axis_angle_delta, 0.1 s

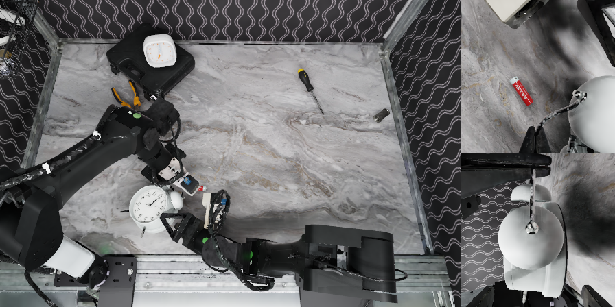R 112 105 104, 46 84 -28, -12 -26 -96, 81. L 221 97 97, -23 -34 -91, -77 63 -4, 5. Camera 0 -28 852, 37 -1 -93, 0 -100 1

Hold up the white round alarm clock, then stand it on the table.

right position: 1.1 1.1 0.2; rotation: 0.60 0.04 -0.80 2.5; gripper: 8.2
left gripper: 0.0
